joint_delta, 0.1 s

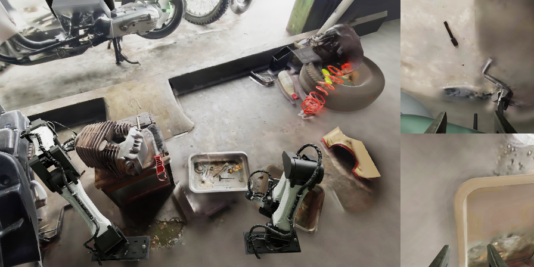R joints -13 117 9 31 3 -74, 174 -340 -243, 22 -11 -97, 84 -48 24, 37. L joints 38 141 123 -70 -9 87, 366 609 -88, -8 15 -99, -76 -65 -4, 46. Camera -143 -3 865, 56 -3 -83, -4 -100 0

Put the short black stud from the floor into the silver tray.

R503488495497514500501 L497549479531470476499
